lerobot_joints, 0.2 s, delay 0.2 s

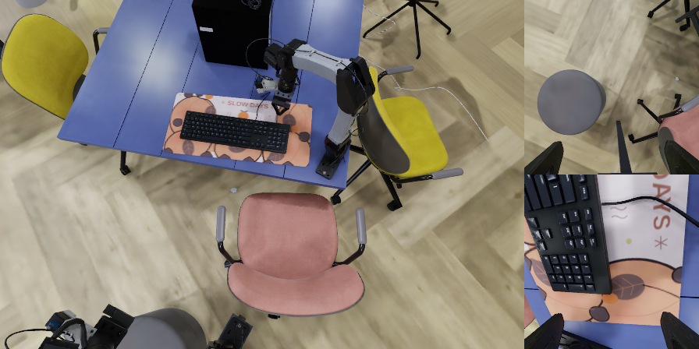R joints -15 92 73 -74 -11 -30, 269 -437 114, 0 20 -98, 25 -95 -19, 88. L joints 12 78 97 -83 5 12, 279 443 296, 46 0 -89, -2 -100 -1, 92. Camera 9 154 1074, 18 -30 -94, -86 -51 0
{"right_j1.pos": -14.6, "right_j2.pos": 92.4, "right_j3.pos": 73.0, "right_j4.pos": -73.6, "right_j5.pos": -11.0, "right_j6.pos": -29.7, "right_grip.pos": 95, "left_j1.pos": 11.7, "left_j2.pos": 77.6, "left_j3.pos": 97.4, "left_j4.pos": -82.9, "left_j5.pos": 5.4, "left_j6.pos": 11.9, "left_grip.pos": 100}

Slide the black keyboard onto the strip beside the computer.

{"right_j1.pos": -11.4, "right_j2.pos": 93.2, "right_j3.pos": 67.1, "right_j4.pos": -70.1, "right_j5.pos": -12.5, "right_j6.pos": -31.9, "right_grip.pos": 96, "left_j1.pos": 11.7, "left_j2.pos": 77.6, "left_j3.pos": 97.4, "left_j4.pos": -82.9, "left_j5.pos": 5.4, "left_j6.pos": 11.9, "left_grip.pos": 100}
